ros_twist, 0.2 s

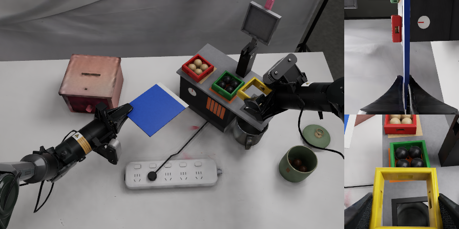R 430 -208 221, 52 49 -70, 68 -74 -2, 63. L 424 115 165, 70 -71 -10, -7 7 -100, 4. Camera 8 6 847, 51 -1 -86, -2 -100 0

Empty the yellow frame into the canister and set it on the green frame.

right_twist: {linear: {x: 0.077, y: 0.090, z: 0.015}, angular: {x: -0.03, y: 0.00, z: 0.17}}
right_gripper: {position: 0.053}
left_twist: {linear: {x: 0.073, y: 0.126, z: 0.018}, angular: {x: -0.03, y: -0.05, z: 0.18}}
left_gripper: {position: 0.000}
